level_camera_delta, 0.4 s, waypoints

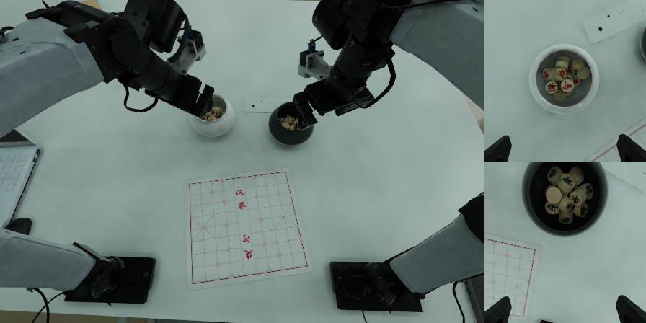R 172 377 269, -1 100 3, 93 0 38, 94. L -122 380 323, 19 90 38, 90 0 -45, 94. Camera 561, -1 92 40, 100 1 0

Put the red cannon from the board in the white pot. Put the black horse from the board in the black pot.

done
